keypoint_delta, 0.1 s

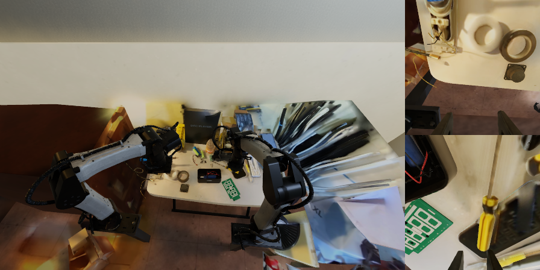R 181 771 393, 2 100 -4, 35 3 94, 23. L -161 690 330, 0 100 0, 100 0 1, 45. Camera 826, 2 79 62, 100 -2 0

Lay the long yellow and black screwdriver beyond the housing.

R506498502498502514497499505 L500500500505500500496500500
